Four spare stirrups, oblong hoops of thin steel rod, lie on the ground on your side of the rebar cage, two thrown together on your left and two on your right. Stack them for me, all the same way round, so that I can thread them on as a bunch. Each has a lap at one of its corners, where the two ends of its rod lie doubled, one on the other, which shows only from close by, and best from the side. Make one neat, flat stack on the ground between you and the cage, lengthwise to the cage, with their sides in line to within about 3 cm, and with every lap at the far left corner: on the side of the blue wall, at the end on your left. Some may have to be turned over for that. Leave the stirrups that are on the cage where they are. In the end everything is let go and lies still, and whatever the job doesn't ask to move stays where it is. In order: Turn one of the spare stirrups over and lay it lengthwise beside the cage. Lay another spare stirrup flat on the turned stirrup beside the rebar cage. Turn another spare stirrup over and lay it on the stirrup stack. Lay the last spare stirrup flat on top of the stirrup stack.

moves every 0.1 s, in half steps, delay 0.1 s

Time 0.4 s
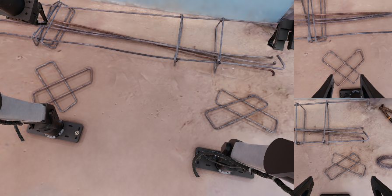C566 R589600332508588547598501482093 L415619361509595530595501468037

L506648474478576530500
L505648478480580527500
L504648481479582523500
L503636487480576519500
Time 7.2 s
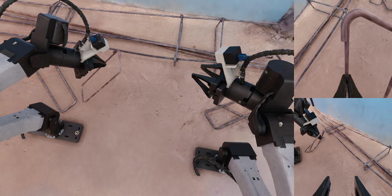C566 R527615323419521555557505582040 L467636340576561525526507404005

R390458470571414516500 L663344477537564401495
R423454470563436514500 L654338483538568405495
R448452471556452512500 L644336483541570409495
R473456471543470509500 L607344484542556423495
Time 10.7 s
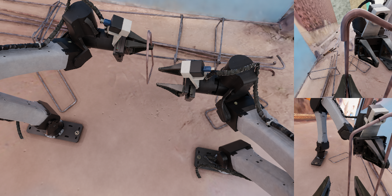C566 R502614318401501515514481597040 L502608336598499482483526405005

R475482524510512506500 L500506500
R483476522512510506500 L500504500
R482478521509508504500 L500504500
R480478521509506504500
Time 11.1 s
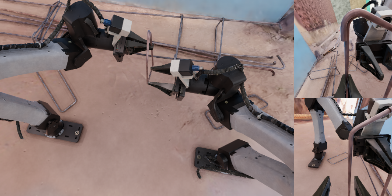C566 R498615319402501517517481597040 L502608336598499482483526405005

R478474521509506504500
R484470520512506506484
R490472519512506506484
R496472517512506506483
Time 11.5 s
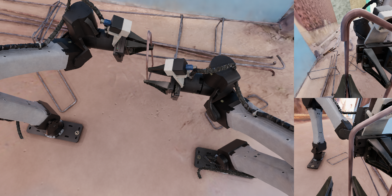C566 R495615320402501519518482597025 L502608336598500482483526405005

R495474513510504506491
R494474512509502504479
R494474508509500504483
R494476501509496504495 L501498506
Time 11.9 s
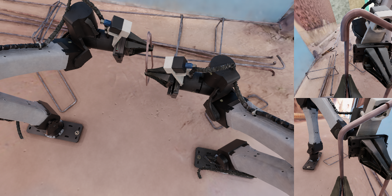C566 R495614322402500522521481596005 L502608336598500481482524405005

R496478501507498505495 L501498504
R496478501507498505495
R498478498507498505495
R498480498507498505495
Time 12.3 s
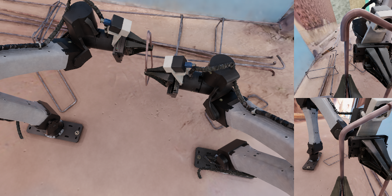C566 R495614322402500522521481596005 L502608336598500482482524404005

R498480498507498505495
R498480498507498505495
R498480498507498505495
R498480498507498505495
R498480498507498505495
R498480498507498505495
R498480498507498505495 L502500502504498499518
R498480498507498505495 L502498502504498499518
R498482498507498503495 L502498500504498499513
R502494500
R504504501 L499500494
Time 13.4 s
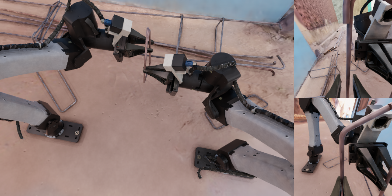C566 R494611322402497520520478595005 L502608337599500484484526405022

R504506501 L499500496
R512506499500504498495 L476498501498496500500
R522508499500506498495 L454498506498490500500
R522516497488512492495 L415508515499474506514
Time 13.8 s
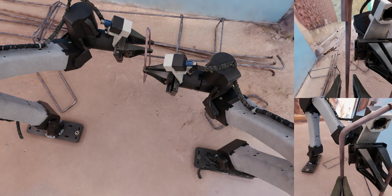C566 R495610321402497520520477595005 L500609337599500485486526405022

R520528497476514485495 L387518528499460513514
R497554503455518465495 L364548535498444525508
R476572514438522446495 L358578541494436536500
R465590518432522427495 L352606544484428547500
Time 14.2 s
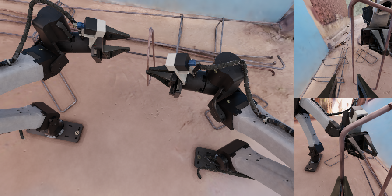C566 R494610320403508524522487597005 L480609341599505512510531406035

R471612517430524411495 L351626547478426554500
R491650514434524398495 L345636542468428559500
R509672504440520389495 L342642536463430562500
R526680496448514383495 L340638528457436561500
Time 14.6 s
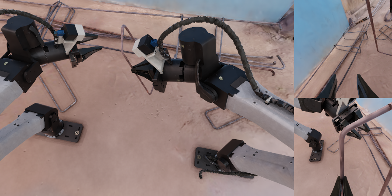C566 R485620324416550523529504596005 L455622351581529551541533415035

R537674490456508381495 L341624522456442559500
R540674487464498381495 L342606520455452555500
R544676486471490382495 L344598519452460552500
R546670485476484388495 L346596517449472545500
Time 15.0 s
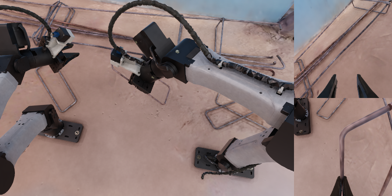C566 R483644326455589510532506595005 L428641357549561562559528425035

R547660483480480396495 L348590516448480541500
R549616483486482419495 L348582518448492534500
R549580483490486437495 L351578520447502529500
R550538484492490457495 L360566518452510521500
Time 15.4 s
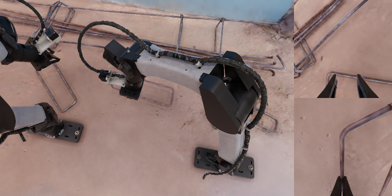C566 R483666326491600501525501597005 L403657362530585543564515425035

R544516486493494471495 L374562513454516515500
R541510482493496477495 L407546499461518507500
R541512480491496479495 L434534490467516501500
R538512479491496479495 L473516480477512497500
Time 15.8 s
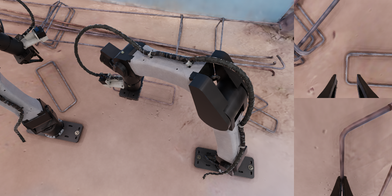C566 R484666326496600501524500597005 L383667368525594524559506419035

R536512479492496481495 L495506477485506495500
R533512482492498483495 L507500476488502492500
R525512484493498487495 L508498480490500492500
R518510488494500491495 L506498482492498492500
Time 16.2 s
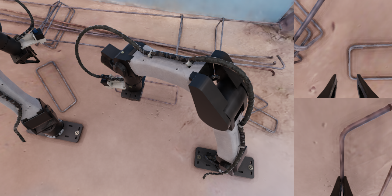C566 R487667325501600500523500597005 L382668367524595520556503417035

R510508491497500495495 L507496484492498492500
R505504495 L505498487494498493500
R502502498 L505498493497498495500
L505500495
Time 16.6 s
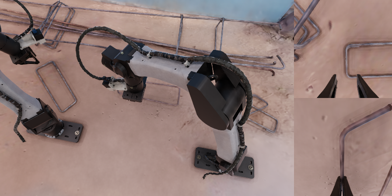C566 R488667324503600498523501597005 L382667365526595518556500417035

L504500499
hold
hold
L503498503
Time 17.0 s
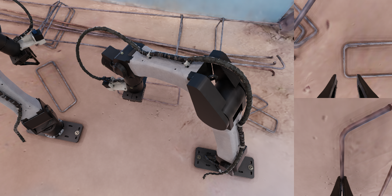C566 R488667324503600498523501597005 L382667365527595517556499417035

hold
hold
hold
hold
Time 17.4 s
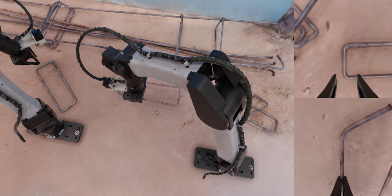C566 R488667324503600498523501597005 L383667365527595517556499417035

hold
R500518500 L498522509
R500536500498498500495 L499544515502500498500
R500544502 L499558515
R499542504 L504562509
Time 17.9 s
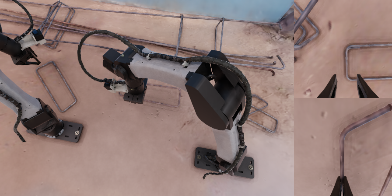C566 R489671323505600497523502597005 L382671367528594518556499417035

R495532507 L505552503
R492524510503498505495 L505542503
R494520510 L506536499
R497520507 L507534494
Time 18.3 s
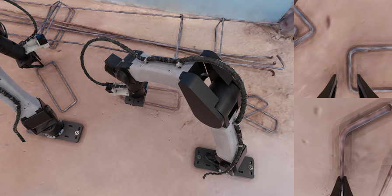C566 R489676323505600497522502597005 L382677367528594518556499417035

R499514504 L508526492
R499508504 L509520494
R501506504 L509514494
R501504504 L509514494
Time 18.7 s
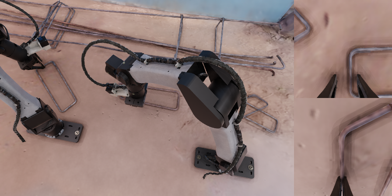C566 R489677323504600498522501597005 L382679367528594519556500417035

R502504502 L509514494
R502504502 L509514494
R502504502 L509514494
R502504502 L507514494
L509514494
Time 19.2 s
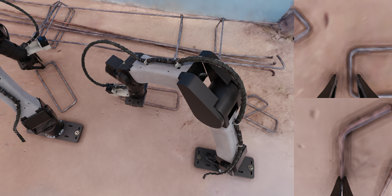C566 R489677324503600499522501598005 L382679367528594519556500417035

L509514494
L509510494500500498483
L509506494500500498483
R502502498498500498514 L509506494498500498472
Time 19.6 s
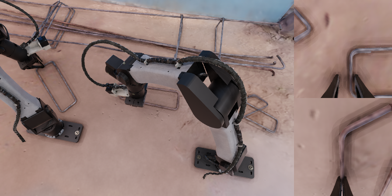C566 R489677324503600499521501598005 L382679367528594519556500417019

R502502498498500498508 L508506492498500498481
R500502498498500500506 L508506492498500498495
L508506492
L508506492
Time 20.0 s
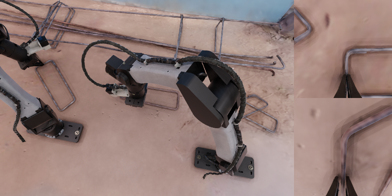C566 R489678324503600498521501598014 L382679368528594519556500417004

L508506492
L508506492
R500494500 L506498492
R500486500 L504492491
